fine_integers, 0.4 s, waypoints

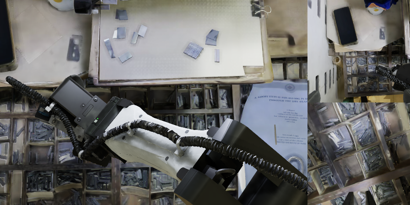R 253 116 -19, 18 25 -95, 94 -33 9, 14. L 275 269 306, 49 -2 -87, -1 -100 2, 94. Camera 50 -1 799, 32 0 -95, 1 -100 0
25278,11601,-1905,-24467,-17551,-4485,1367,27496,26854,30553,30182,-6,7926,9400

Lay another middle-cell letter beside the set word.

23528,12995,-9778,-22409,-22221,-741,1436,27488,26850,30559,30180,-6,7927,9400
